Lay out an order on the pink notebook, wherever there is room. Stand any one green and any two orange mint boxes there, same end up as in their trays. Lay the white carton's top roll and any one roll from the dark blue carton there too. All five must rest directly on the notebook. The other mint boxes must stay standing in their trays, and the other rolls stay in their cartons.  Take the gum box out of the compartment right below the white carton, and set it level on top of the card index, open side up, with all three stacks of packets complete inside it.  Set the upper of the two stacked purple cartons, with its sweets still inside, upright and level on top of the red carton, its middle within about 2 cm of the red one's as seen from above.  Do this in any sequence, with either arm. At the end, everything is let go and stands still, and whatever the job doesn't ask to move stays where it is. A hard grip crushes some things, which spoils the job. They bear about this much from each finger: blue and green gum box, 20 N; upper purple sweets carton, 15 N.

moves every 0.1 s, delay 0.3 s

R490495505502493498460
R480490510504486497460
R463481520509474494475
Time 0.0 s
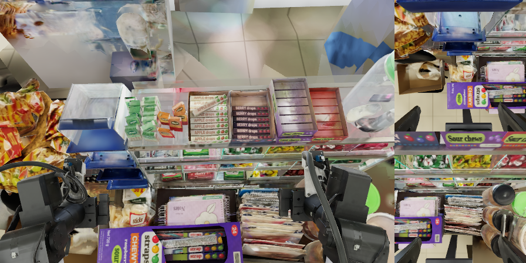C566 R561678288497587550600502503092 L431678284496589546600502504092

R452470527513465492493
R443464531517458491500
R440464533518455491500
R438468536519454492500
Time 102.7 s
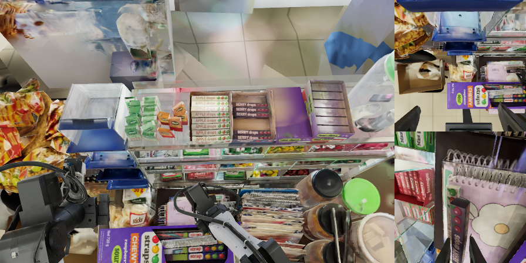C566 R504760294496595530513530406021 L431678284496589546600502504092

R504518488494499498500
R504518488494499498500
R504518488494500498500
R503514490495500499500
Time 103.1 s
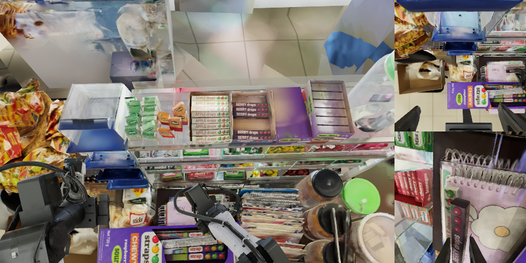C566 R504761294496595530513530406021 L431678284496589546600502504092

R501508494497500500500
R500503497
R500502499
hold
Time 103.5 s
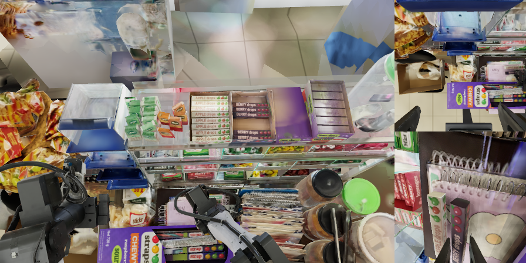C566 R505765291497597526514526404021 L431678284496589546600502504092

hold
hold
hold
R500499500500500500514
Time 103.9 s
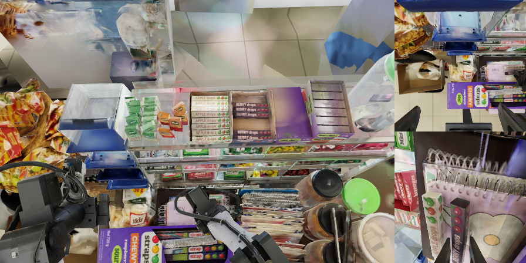C566 R505765291497597525514525404021 L431678284496589546600502504092

R500500500500500500506
hold
hold
hold
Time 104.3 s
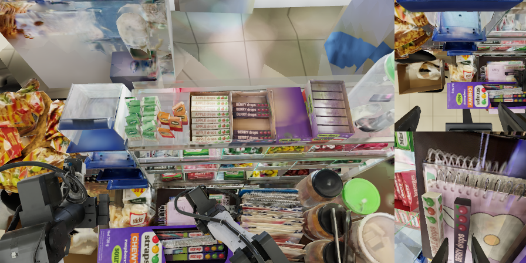C566 R505765291497597525514525404030 L431678284496589546600502504092

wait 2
R499493502502500501500
R497486504504500503500
R496478505506500504500
R495470508508500506500
R495463507507500505500
R497461503505500503500
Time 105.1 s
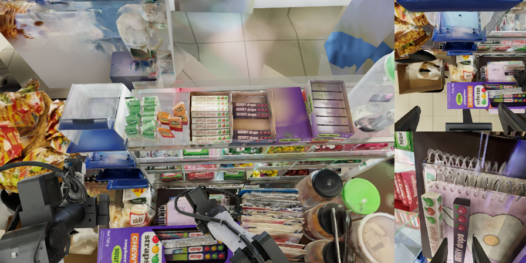C566 R505765291497597526514526404027 L431678284496589546600502504092

R501450500503498501500
R501436504505496501500
R509426511509487499500 L508498506502501500460
R519425514512478496500 L517496512505503500460
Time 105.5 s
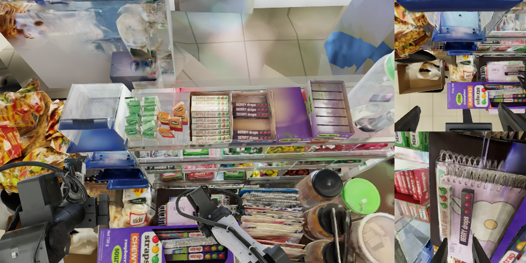C566 R506756289496596526514527405027 L431678284496589546600502504092

R532430513512470491500 L531491522509505499477
R538433513513466488500 L541490527511506498495
R540433512513463486500 L547489530513506498500
R542432511513461484500 L548490531513505498500
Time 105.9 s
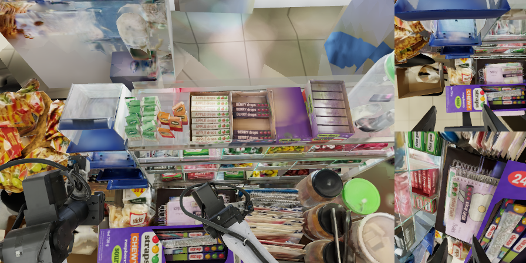C566 R513736288496596529528529408027 L436676289499586551600502499051

R543432511513460483500 L546492532512504498500
R543432510513459483500 L543495534510503498500
R543432508513459482500 L532505538506501499500
R543433506513458483500 L523513542502500499500
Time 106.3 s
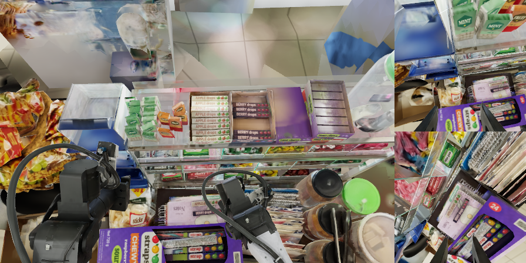C566 R527719288498594534560528425027 L454670301508574567599501488049

R542433504512458483500 L512514537
R541433502512457482500 L507511531
R538436502511458482500 L504500519
R535439501511458483500 L503494510503499500500
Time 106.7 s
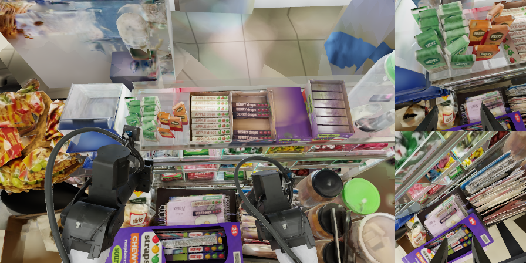C566 R543701289500592540585521451027 L464673313511571570599500485049

R527450501509464486500 L502492505
R519462502507469488500 L502493504
R508476501505478492500 L502493504
R501484501504485495500 L502493504
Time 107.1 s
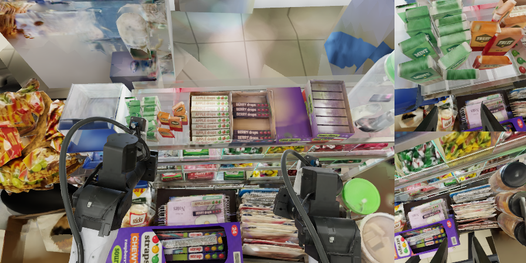C566 R558684288500588547598509483027 L465675317510571569599501485049

R498489499503491498500 L501495503
R499490499503495499500 L501499503
R499490499503497500500 L501501502
R500490499503498500500
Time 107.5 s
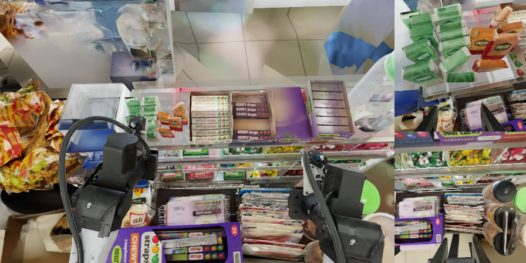C566 R561680288498588548600503499027 L465674318510570571599501485049

R500492499503498500500
R500495499
R499497499
R499497499
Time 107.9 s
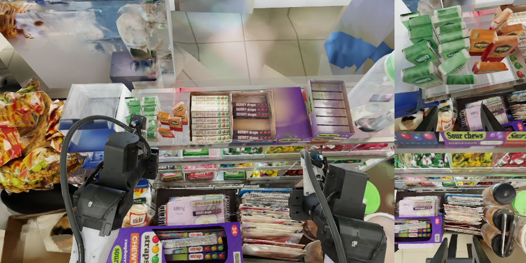C566 R561679289497587549600502503027 L465674318510570571599501486049

R500497499
R500498499
R500498499
hold
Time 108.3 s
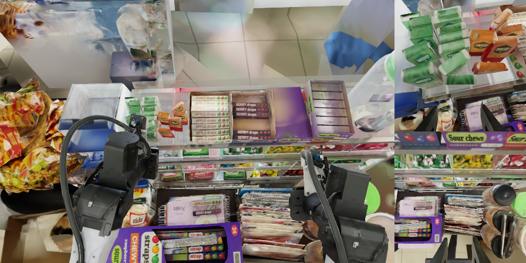C566 R561678289496587550600502504027 L465674318510570571599501486049

hold
hold
hold
hold
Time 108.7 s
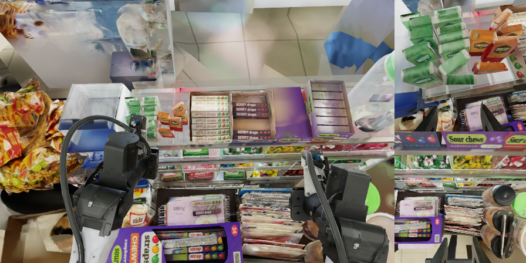C566 R561678288496587550600502504027 L465674318510570571599501486049

hold
L501500506
L503501511
L503503511
L502504510
L501501509
L501500509
